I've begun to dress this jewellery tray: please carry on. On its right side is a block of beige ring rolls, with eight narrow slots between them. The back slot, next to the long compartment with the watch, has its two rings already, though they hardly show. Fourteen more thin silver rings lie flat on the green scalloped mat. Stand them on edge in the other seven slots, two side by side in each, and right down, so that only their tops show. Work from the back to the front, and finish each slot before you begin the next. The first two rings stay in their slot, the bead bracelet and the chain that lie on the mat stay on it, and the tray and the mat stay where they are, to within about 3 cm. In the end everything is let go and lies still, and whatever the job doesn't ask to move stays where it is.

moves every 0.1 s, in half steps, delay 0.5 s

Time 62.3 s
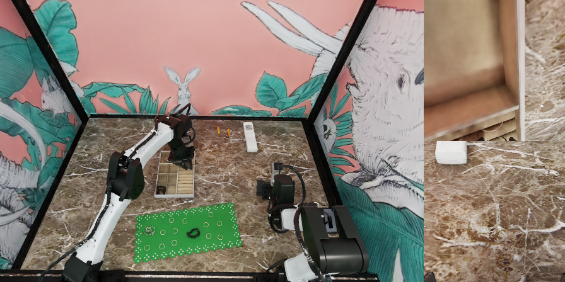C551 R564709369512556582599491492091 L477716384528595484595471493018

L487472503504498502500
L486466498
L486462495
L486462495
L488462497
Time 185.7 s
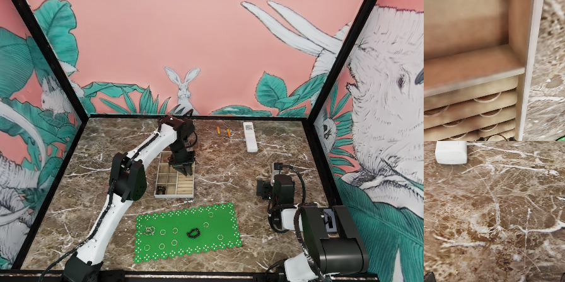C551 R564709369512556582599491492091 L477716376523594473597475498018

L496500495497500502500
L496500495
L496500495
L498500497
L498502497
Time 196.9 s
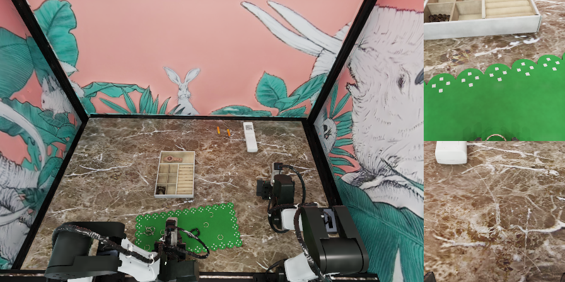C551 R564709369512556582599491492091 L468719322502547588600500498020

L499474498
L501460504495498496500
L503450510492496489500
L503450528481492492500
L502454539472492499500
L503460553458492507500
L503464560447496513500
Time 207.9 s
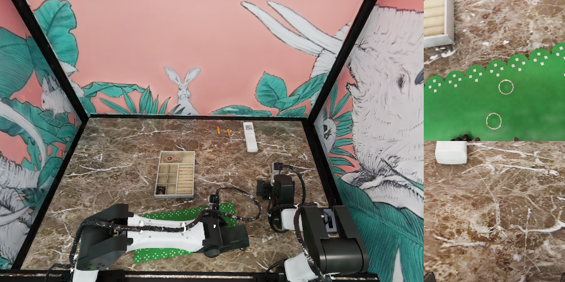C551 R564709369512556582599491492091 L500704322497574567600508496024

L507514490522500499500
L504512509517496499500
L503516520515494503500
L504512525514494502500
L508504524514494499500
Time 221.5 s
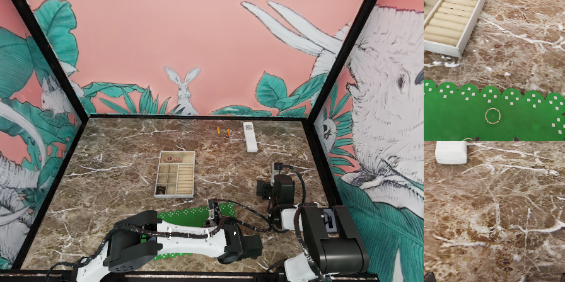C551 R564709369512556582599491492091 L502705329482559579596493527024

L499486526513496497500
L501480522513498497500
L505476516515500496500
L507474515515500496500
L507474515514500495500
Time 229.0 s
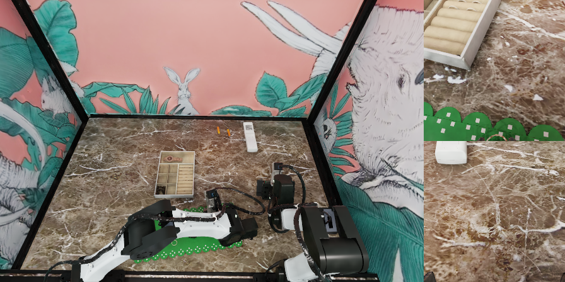C551 R564709369512556582599491492091 L495715342465565567592511537018

L472474519416554433500
L480496513433548435500
L489506506454536450500
L499502508470526457500
L506500508485516471500
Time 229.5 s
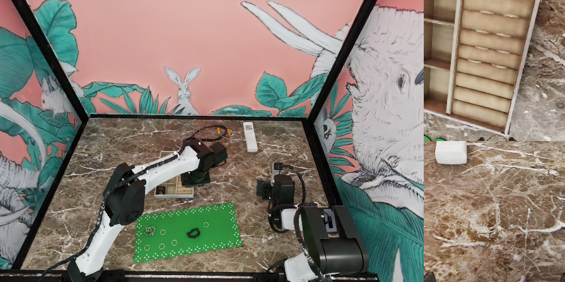C551 R564709369512556582599491492091 L479704362481598511597517520018

L507504512494508482500
L508508507498506491500
L506512505499504496500
L505510504499504496500
L505506504499502496500
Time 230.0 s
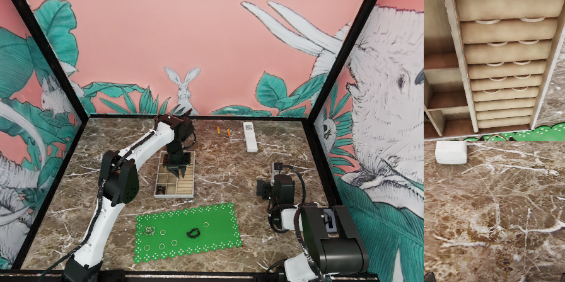C551 R564709369512556582599491492091 L471707369510596475599490503018

L506500505
L505494506
L506488508504502495500
L506486508505502496500
L506486508505502496500
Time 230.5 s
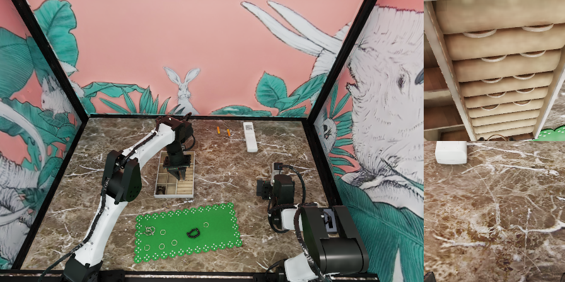C551 R564709369512556582599491492091 L471712369512594469599488501018

L505486506505502496500
L504488505505502496500
L502490503
L502490503
L502490503
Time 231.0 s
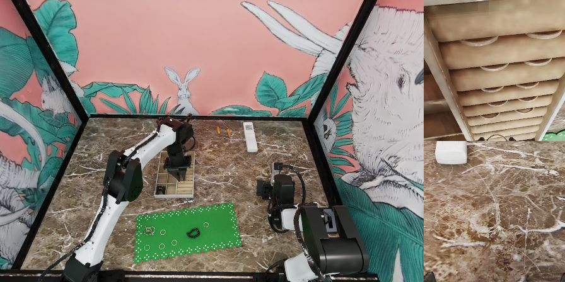C551 R564709369512556582599491492091 L471713369511594468599488501018

L502490503
L502490503
L502490503
L501490502
L501490502
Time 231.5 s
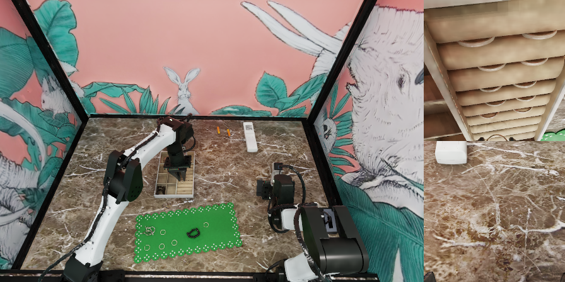C551 R564709369512556582599491492091 L471713369512594468599488500018

L500492500
L500494500
hold
hold
hold
hold
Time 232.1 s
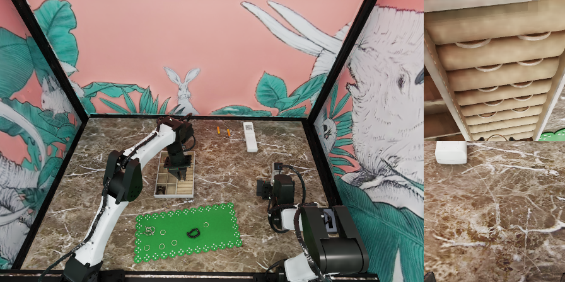C551 R564709369512556582599491492091 L472712369512594470599487500018

L499514498496500501500
L498526497494500502500
L498528497492500503500
L496532495492500503500
L496532495492500503500
L496532495492500503500
L496532495494500505500
L496532495494500505500
L496532495494500505500
L496528495494500505500
L496518498
L497504500
hold
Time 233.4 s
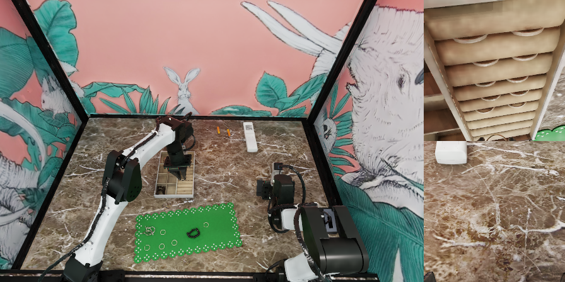C551 R564709369512556582599491492091 L472712369513594470599486500018

hold
hold
hold
hold
hold
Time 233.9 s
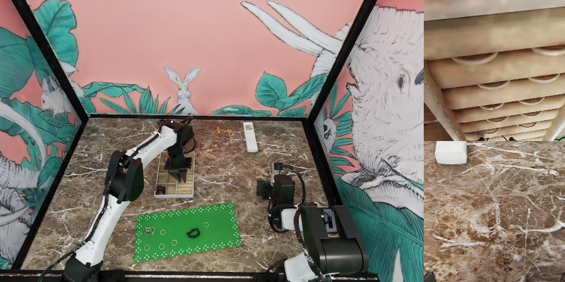C551 R564709369512556582599491492091 L471716368511594467599488501018

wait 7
L500502500
L500504500
L500504500
L500504500
L500504500
L500504500
L500504500
L500504500
hold
hold
hold
hold
L500500500498500501514
L500498497498500501506
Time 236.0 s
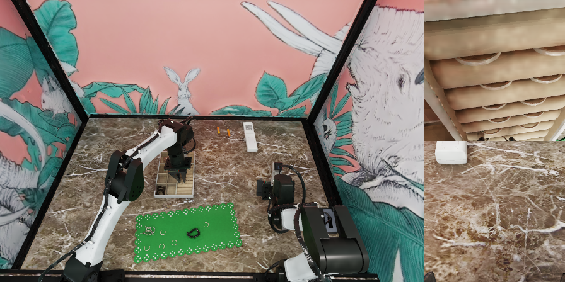C551 R564709369512556582599491492091 L471716368511594467599488500018

L500496500
L497494500500500500500
L497482500502500499500
L497470500503500498500
L490462503513492507500
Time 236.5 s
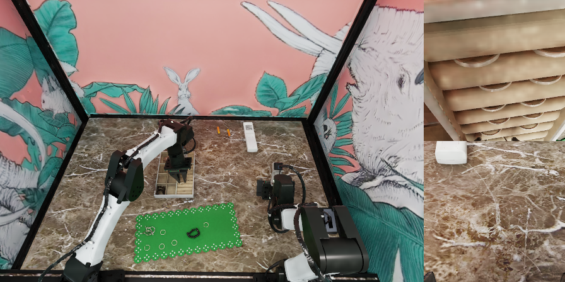C551 R564709369512556582599491492091 L471716369511594467599488501025

L482452506523484520500
L476442491538472537500
L474434482552464551500
L476428455569458558500
L486426445586454557500
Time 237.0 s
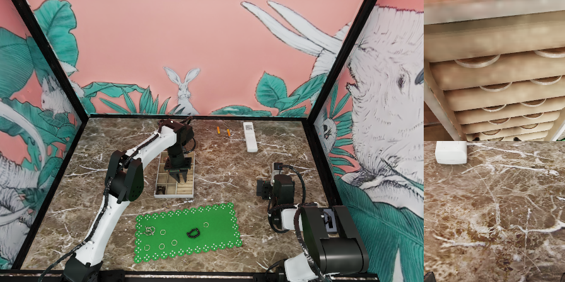C551 R564709369512556582599491492091 L471716369511594467599488501024

L487430427604456547500
L489432423618458533500
L490440414625470513500
L496444412629480495500
L496454412622498475500
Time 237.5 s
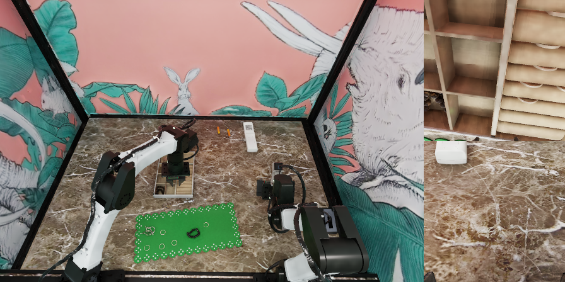C551 R564709369512556582599491492091 L465710359487598486598515514024

L501462412612510465500
L500474424592522462500
L503482435573528464500
L502490453553526474500
L502494466539524482500
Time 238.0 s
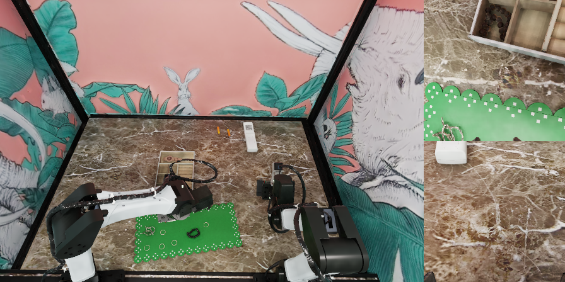C551 R564709369512556582599491492091 L461703332465583543592521533024

L504498482526518495500
L502504489519514505500
L502510506515508506500
L499516521511506504500
L499514526510504500500
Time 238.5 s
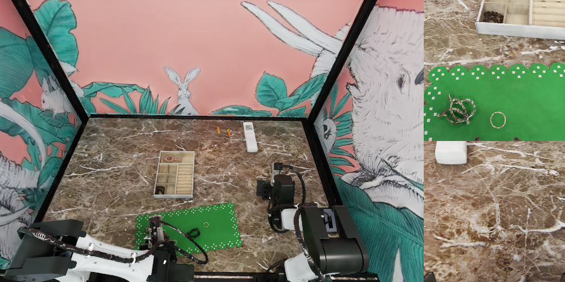C551 R564709369512556582599491492091 L457705313488559580599500516024

L505508526510504500500
L513498517509504498500
L511492512510504500500
L509490508510504503500
L503490508510504503500
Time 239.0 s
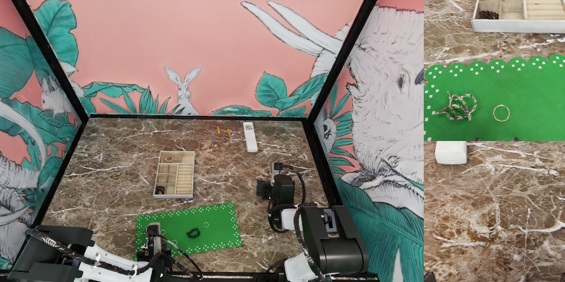C551 R564709369512556582599491492091 L455709312491554584600501510024

L503490508508504504500
L503488508508504504500
L502490506508502504500
L501492504507502502500
L501494502
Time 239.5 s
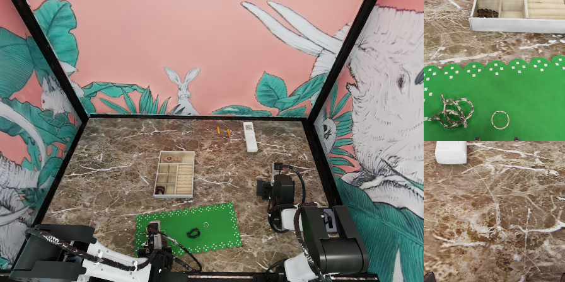C551 R564709369512556582599491492091 L456711314493554584600498510024

L501496502
hold
hold
hold
L501506504498496504505
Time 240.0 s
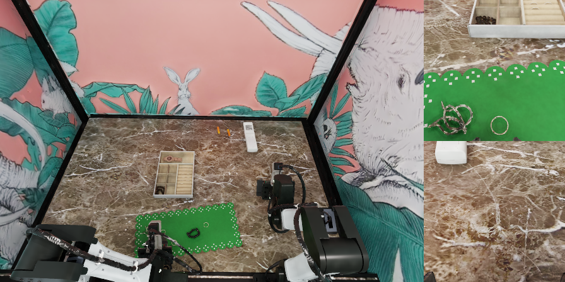C551 R564709369512556582599491492091 L456710315493551586600500508024

L501512512498492507505
L502520519498488511500
L503524520498488511500
L502526519498488511500
L502524516497490510500
L503524513497492510500
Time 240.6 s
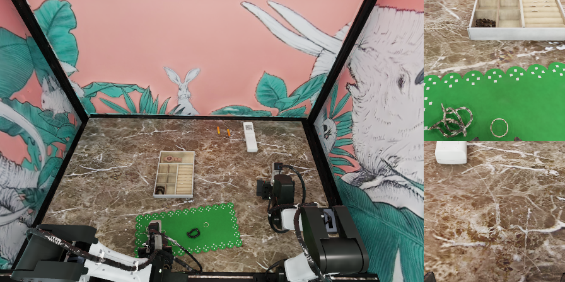C551 R564709369512556582599491492091 L456710315492550586600501508027

L503524510497494510500
L502522506499494508500
L502520503498496507500
L501516502
L498514501498498504500
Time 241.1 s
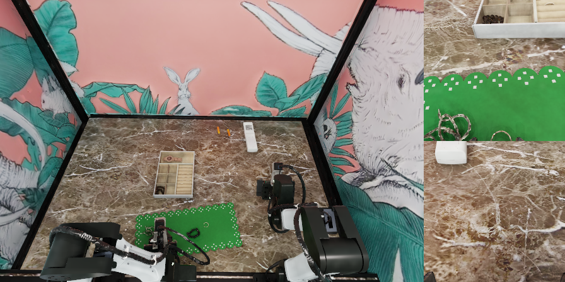C551 R564709369512556582599491492091 L456715319481549585598509516028

L498510501
L501508502
L500508500
L500508500
L502508499
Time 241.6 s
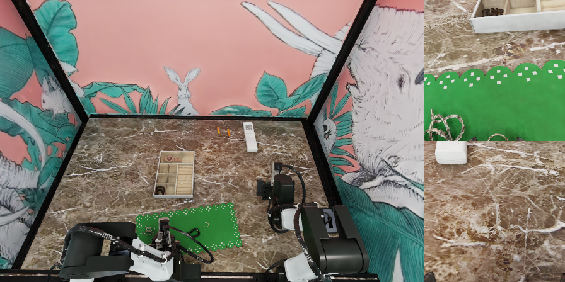C551 R564709369512556582599491492091 L457718320477548585597515518028

L502508499
L500508497
L499508498
L498508497
L498508497
L499508496
L498508497
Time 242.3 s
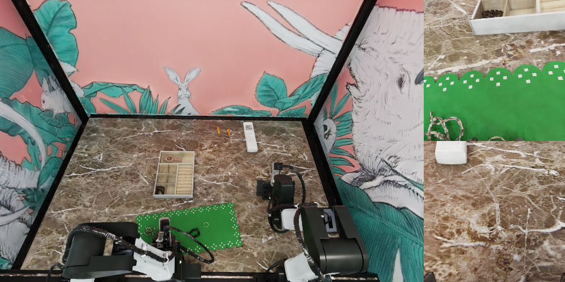C551 R564709369512556582599491492091 L457718321477547585597516518028

L498508497
L499502498497498500485
L500498500497498500485
L497498500497498500492
L494496499
L494496499
L494496499
L494496499
L494496499
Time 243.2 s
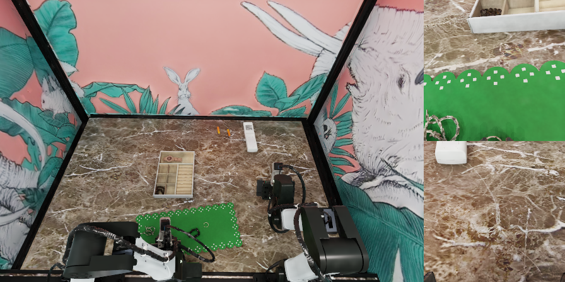C551 R564709369512556582599491492091 L457719321477548585597515518014

L494496499
L494496499
L494496499
L494496499
L496498498
L497498500
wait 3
L500496500501500502515
L500494500501500502515
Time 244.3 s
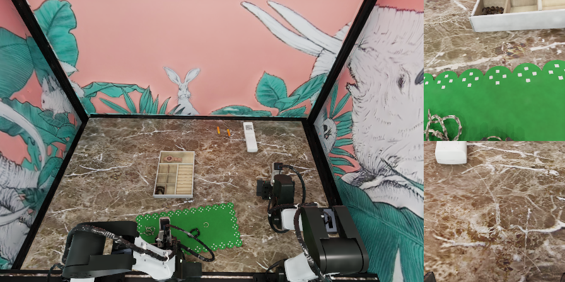C551 R564709369512556582599491492091 L457719321476549584597515519014

L504482502502500499508
L510472503
L504460499502502493500
L500450497505504494500
L498442481506506488500
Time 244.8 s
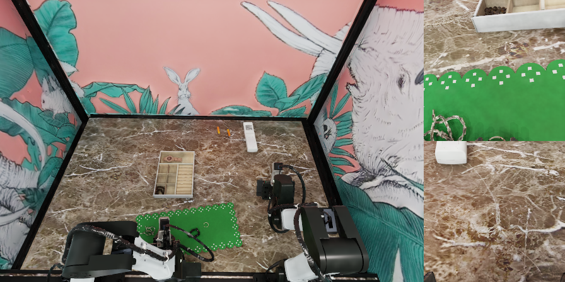C551 R564709369512556582599491492091 L456718321474549584597518519024

L494436469506508485500
L503442458507512480500
L510452457506512475500
L513472467506512478500
L513488477507510482500
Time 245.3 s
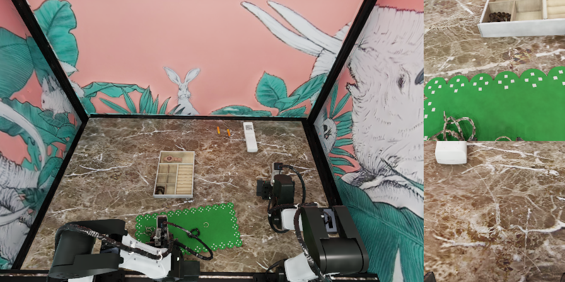C551 R564709369512556582599491492091 L455714320476551583597515519028

L508496491507508490500
L508500497507506492500
L508508511507504492500
L509514521506504491500
L513514523507504490500
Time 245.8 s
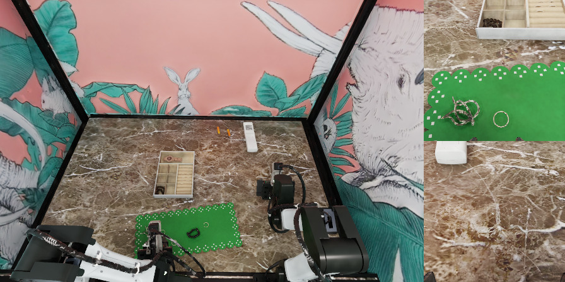C551 R564709369512556582599491492091 L456706312489553584599503512028

L518510524507504490500
L525500516507506490500
L525492513508506491500
L523488510510506493500
L522486509510504493500
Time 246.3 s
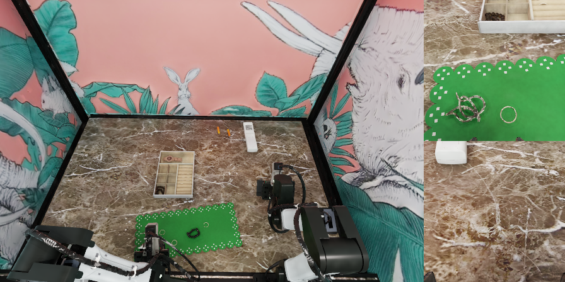C551 R564709369512556582599491492091 L453709312490553584599503510028

L519486508510502493500
L516486508510502493500
L516486508511502494500
L513486507509502496500
L509490506508502497500
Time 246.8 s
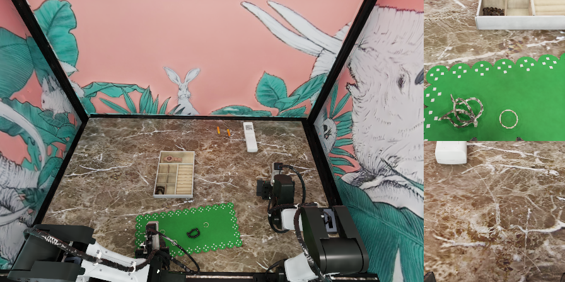C551 R564709369512556582599491492091 L454712314491555583600502509028

L507494502
L506496501
hold
hold
hold
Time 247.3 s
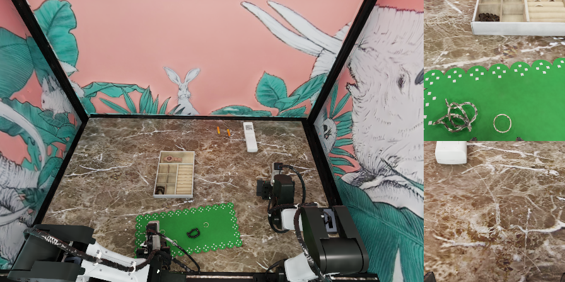C551 R564709369512556582599491492091 L455711314493552585600499508028

hold
hold
L499508506498496504500
L500514513499492508500
L499522518498488511500
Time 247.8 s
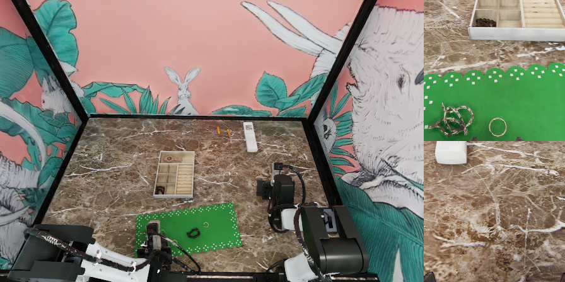C551 R564709369512556582599491492091 L456710315494550586600498508028

L496528521498486514500
L495530519498488514500
L495530516498490514500
L494530512498492514500
L496530511498494514500
L495526506497494512500
L494524505498496511500
L494522502498510491500
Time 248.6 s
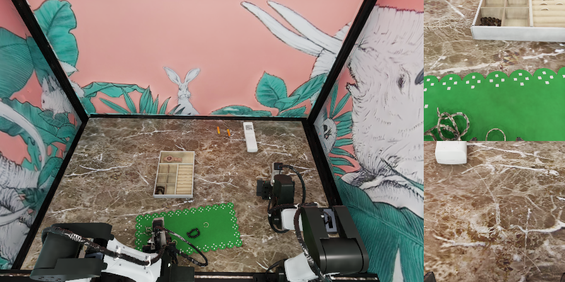C551 R564709369512556582599491492091 L457713318485550585599504515028

L491522502499524473500
L491514502499522473500
L510508500496514478500
L527506499496508485500
L514508499497504492500
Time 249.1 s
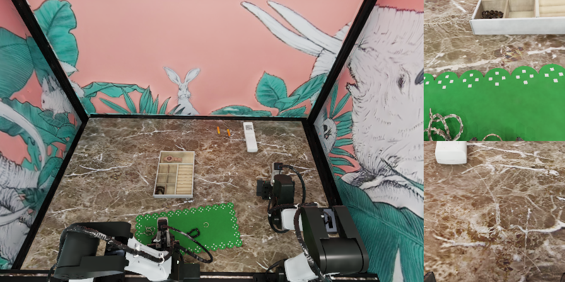C551 R564709369512556582599491492091 L457717320479549585598510518028

L504508499496502495500
L499508498
L496506498
L496506498
L496504498
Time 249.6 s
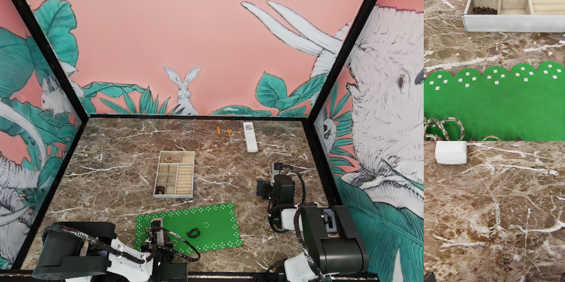C551 R564709369512556582599491492091 L456719321493549587600499508028

L496504498
L496504498
L498504497
L498504497
L498504497
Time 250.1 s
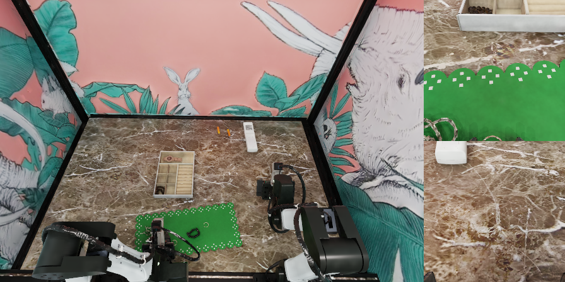C551 R564709369512556582599491492091 L457719321495549587600498507028

L498504497
L499502498497500502485
L500500500497500502485
L503500500497500500492
L506500501
L506500501
L506500501
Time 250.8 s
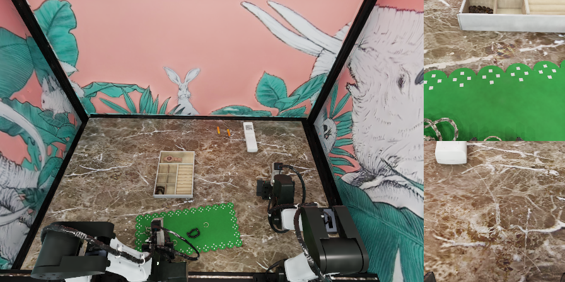C551 R564709369512556582599491492091 L456719321494550586600498508025

L506500501500500500506
L506500501
L506498501
L506498501
L506500501
L506498501
L504498499
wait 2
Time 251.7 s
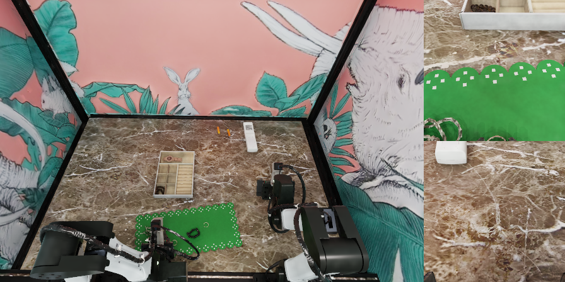C551 R564709369512556582599491492091 L456719321494551586600499508018

hold
hold
L500486500
L498472501
L500458507498498494500
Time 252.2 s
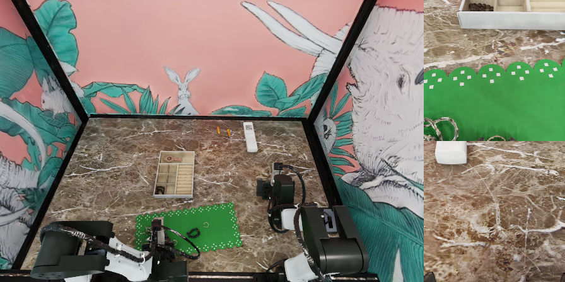C551 R564709369512556582599491492091 L457719321494552585600498508018

L503448513496494488500
L509446528486490491500
L512450542476486498500
L516456558462486509500
L519460564452490516500
L517470562434500523500
L513484553423508528500
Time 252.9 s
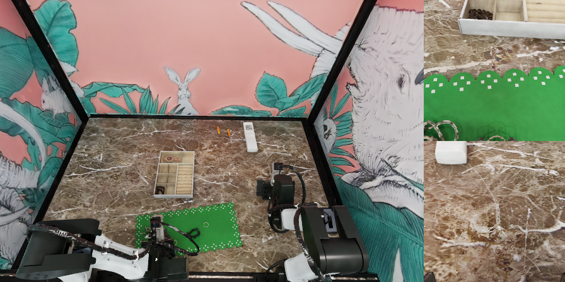C551 R564709369512556582599491492091 L458715321495554584599494510018

L510498540411518528500
L510504530404524523500
L514500522403530511500
L516496518404532500500
L521494514406534486500
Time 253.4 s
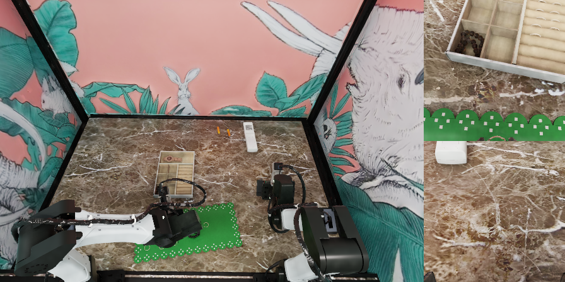C551 R564709369512556582599491492091 L464705336485574566597497525018

L524490515409532476500
L527492525424528470500
L528494534439524466500
L525500533456518468500
L523504533465514471500
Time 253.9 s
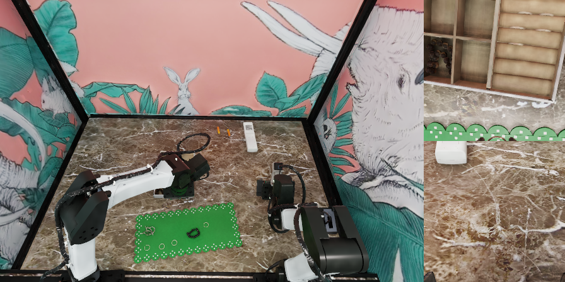C551 R564709369512556582599491492091 L470703351485597520598512514018

L514510525476510478500
L510514523482508483500
L501516512488504491500
L501518512492502496500
L497522500492502499500
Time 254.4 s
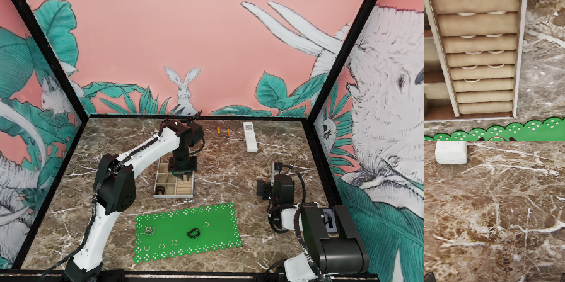C551 R564709369512556582599491492091 L476703365505599486600495502018

L498526497491502502500
L494526492491500502500
L495524494491500502500
L495518494494500502500
L495516496494500502500
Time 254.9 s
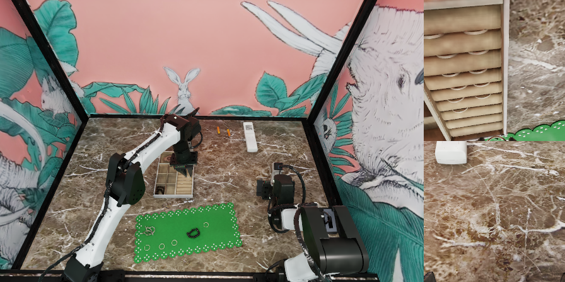C551 R564709369512556582599491492091 L478707371513597478599487500018

L495512496
L495510496
L496504498
L496502498
L496502498
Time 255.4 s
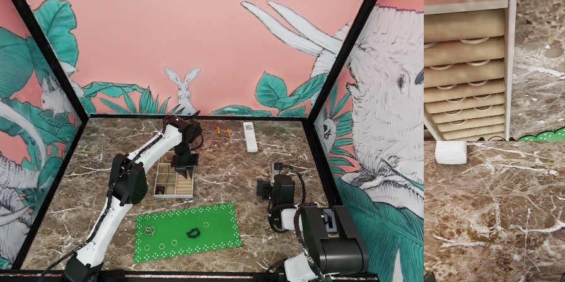C551 R564709369512556582599491492091 L478711370512596475599488500018

L496502498
hold
hold
hold
hold
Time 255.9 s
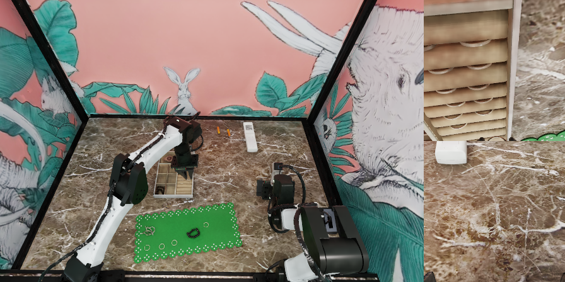C551 R564709369512556582599491492091 L478712370511596475599489500018

hold
hold
L498514497497500502500
L496526491492500503500
L496528491492500503500
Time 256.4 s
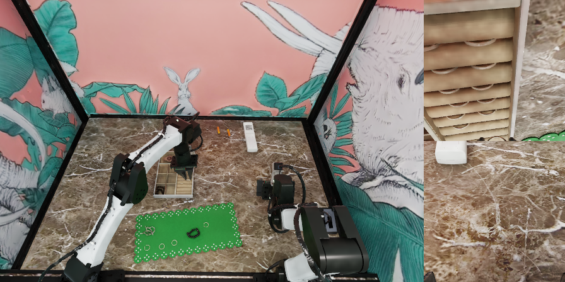C551 R564709369512556582599491492091 L478712370511596474599489500018

L494526492494500505500
L495516494
L496512495
L496508495
L496506495
L498504497
L496504495
L498504497
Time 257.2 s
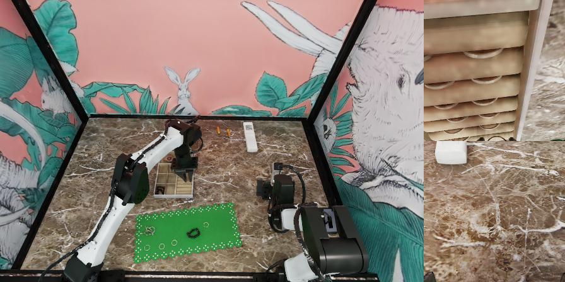C551 R564709369512556582599491492091 L477715369510595471599490500018

L498504497
L498504497
L498504497
L498502497
L498502497
L498502497
L498502497
L496500495
L496498495497500500500
L497498492
L497500492
L498500494
L496502495
L496500495
L498500494
